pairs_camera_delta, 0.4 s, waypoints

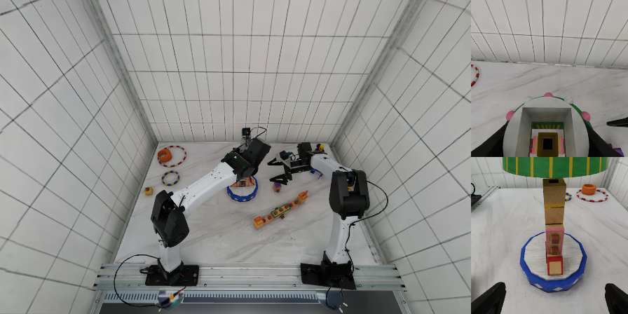R 171 69 912, -95 20 24, 1 -76 66, 91. L 36 -25 807, -6 -33 94, 100 -4 4, 52. Camera 893, 0 -65 -76

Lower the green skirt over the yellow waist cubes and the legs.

R: position x=-1 y=+0 z=+0 rotation rx=-0.4 ry=+0.3 rz=-0.3 grip=+1 | L: position x=-2 y=+7 z=+9 rotation rx=+0.2 ry=-0.6 rz=-0.2 grip=-41
